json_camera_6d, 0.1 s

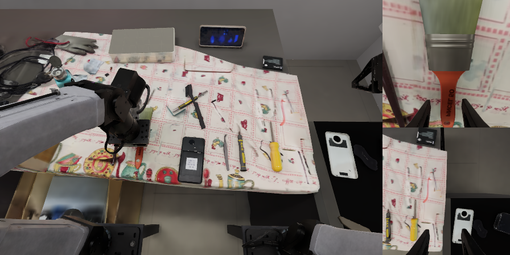R 371 -93 403, 1 2 100, 100 1 -1, 41. L -156 41 564, 1 37 93, 100 0 -1, 40. Camera 551, -1 -43 -90
{"right": {"position": [0.371, -0.093, 0.403], "rotation": [0.015, -1.000, 0.020, 1.000, 0.014, -0.011], "gripper": 0.041}, "left": {"position": [-0.156, 0.041, 0.564], "rotation": [0.007, -0.930, 0.368, 1.000, 0.004, -0.009], "gripper": 0.040}}

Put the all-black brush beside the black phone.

{"right": {"position": [0.371, -0.093, 0.403], "rotation": [0.014, -1.000, 0.020, 1.000, 0.014, -0.010], "gripper": 0.042}, "left": {"position": [-0.132, 0.008, 0.536], "rotation": [-0.029, -0.939, 0.342, 1.000, -0.029, 0.006], "gripper": 0.041}}
